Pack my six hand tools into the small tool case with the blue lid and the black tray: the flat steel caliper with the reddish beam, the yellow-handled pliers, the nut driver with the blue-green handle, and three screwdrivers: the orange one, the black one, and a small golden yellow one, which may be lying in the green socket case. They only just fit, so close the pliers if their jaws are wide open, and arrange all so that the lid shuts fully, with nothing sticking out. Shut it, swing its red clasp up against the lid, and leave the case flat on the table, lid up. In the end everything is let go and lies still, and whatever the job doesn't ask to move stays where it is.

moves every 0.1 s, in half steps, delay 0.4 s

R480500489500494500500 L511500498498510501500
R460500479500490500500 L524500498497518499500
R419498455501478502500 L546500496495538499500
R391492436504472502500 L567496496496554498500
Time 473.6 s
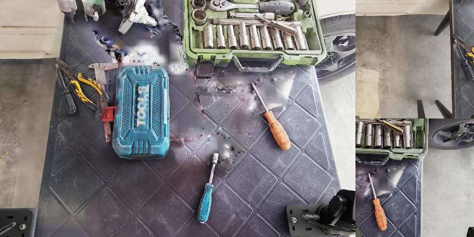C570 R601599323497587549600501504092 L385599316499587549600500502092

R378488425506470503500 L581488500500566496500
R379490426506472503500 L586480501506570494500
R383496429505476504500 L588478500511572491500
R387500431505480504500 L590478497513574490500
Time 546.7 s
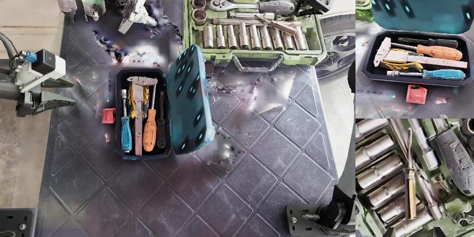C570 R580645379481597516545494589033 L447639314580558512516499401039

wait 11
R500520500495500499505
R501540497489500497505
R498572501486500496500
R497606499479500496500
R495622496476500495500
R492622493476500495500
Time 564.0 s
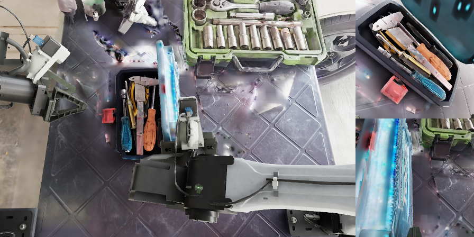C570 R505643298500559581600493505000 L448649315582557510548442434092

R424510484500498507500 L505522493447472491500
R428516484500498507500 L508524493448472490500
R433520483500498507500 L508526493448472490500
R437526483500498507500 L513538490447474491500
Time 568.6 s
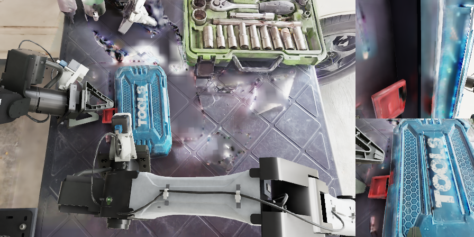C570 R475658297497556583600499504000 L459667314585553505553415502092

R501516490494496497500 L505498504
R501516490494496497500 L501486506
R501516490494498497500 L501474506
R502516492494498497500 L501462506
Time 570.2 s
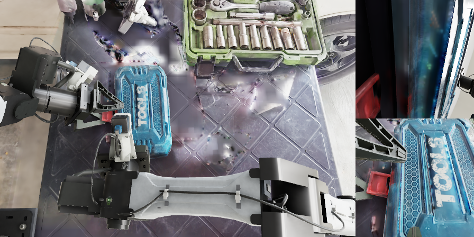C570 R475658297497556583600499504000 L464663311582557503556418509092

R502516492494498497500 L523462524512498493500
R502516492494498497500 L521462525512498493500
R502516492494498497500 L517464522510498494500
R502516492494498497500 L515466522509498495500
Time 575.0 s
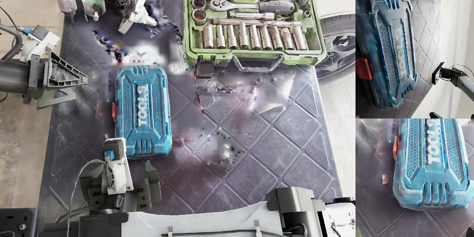C570 R476647278498566575600494508091 L451636315587548508549413494092

R498442533520502511500 L482560485477492513500
R501444530519502510500 L486556487481494511500
R500448523517502509500 L489546488484496509500
R500456521514502508500 L493528492490496506500
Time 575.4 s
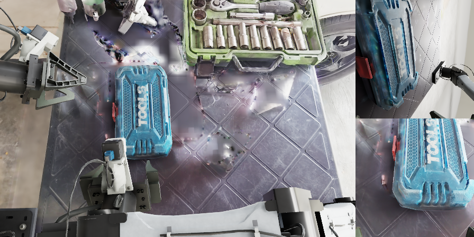C570 R476647278499566575600494507091 L450637314587549508549413496092

R499466514508502507500 L497512495
R502480511505502504500 L499504498
R502494503
hold
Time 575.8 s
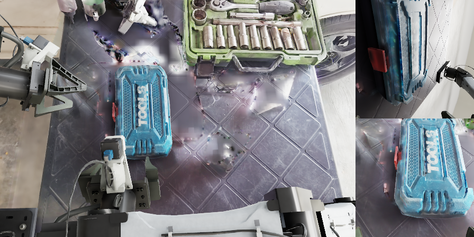C570 R475643280497561579600495507091 L448643313585553505553415504092

R502506499
R501506497
R501506497
R501506497
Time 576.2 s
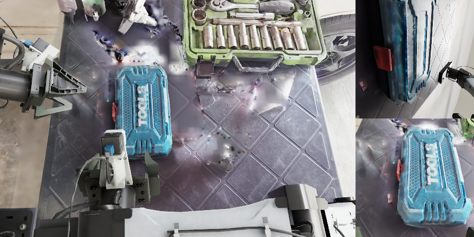C570 R475639281496558581600499506091 L448644312584554505554416505092

R501506497
R501506497
R501506497
R501506497
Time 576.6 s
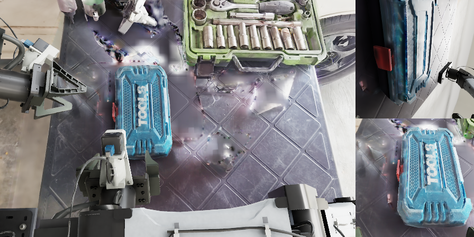C570 R475639281496558581600499506091 L448644312584554505554416506092

R501506497
R501506497
R501504497
R501504497
R499504498
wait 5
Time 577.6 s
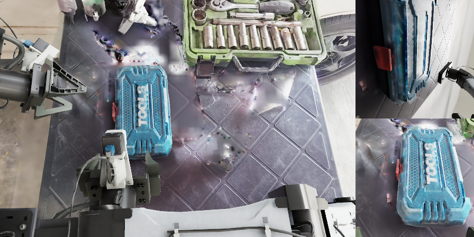C570 R476639281496559581600498506091 L448644312584554505554416506092

hold
hold
hold
hold
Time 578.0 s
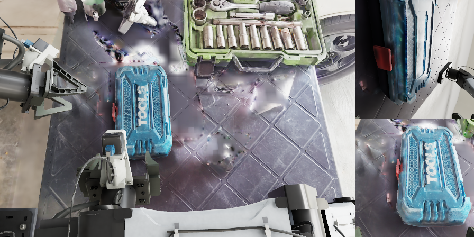C570 R476639281496559581600498506091 L448644312584554505554416506092

done
